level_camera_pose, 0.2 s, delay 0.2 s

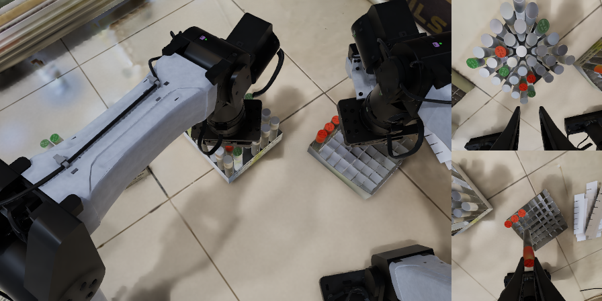R 191 543 259, 4 98 18, 99 -7 12, 15. L -20 569 267, 5 99 10, 100 -4 -9, 30. Camera 705, -5 92 39, 100 5 0
R548636315504598518599493512015 L495642317505599510600496491030

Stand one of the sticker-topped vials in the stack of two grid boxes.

R547640316501597523599495514009 L497645317504600507600497492030
